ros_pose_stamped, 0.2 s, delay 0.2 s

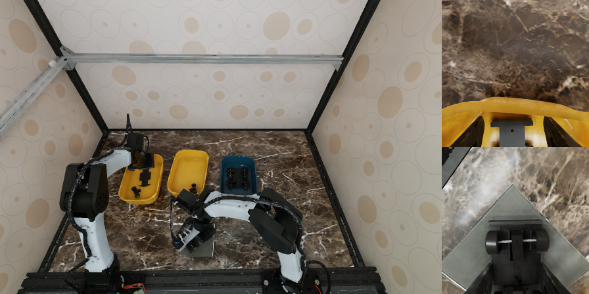R 152 27 18, -18 19 -97, 74 68 0, 50. L 491 296 31, 47 6 -88, 15 -99 1, 64. Camera -116 -44 866, 65 -2 -76, -2 -100 2
right_pose: {position: {x: 0.1519, y: 0.0274, z: 0.0182}, orientation: {x: -0.398, y: -0.908, z: -0.052, w: 0.119}}
right_gripper: {position: 0.0497}
left_pose: {position: {x: 0.4906, y: 0.2956, z: 0.0313}, orientation: {x: -0.967, y: -0.073, z: -0.244, w: 0.011}}
left_gripper: {position: 0.0639}

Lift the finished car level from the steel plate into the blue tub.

right_pose: {position: {x: 0.1537, y: 0.0256, z: 0.0263}, orientation: {x: -0.397, y: -0.910, z: -0.051, w: 0.109}}
right_gripper: {position: 0.0447}
left_pose: {position: {x: 0.4843, y: 0.2968, z: 0.0216}, orientation: {x: -0.970, y: -0.074, z: -0.231, w: 0.013}}
left_gripper: {position: 0.0634}
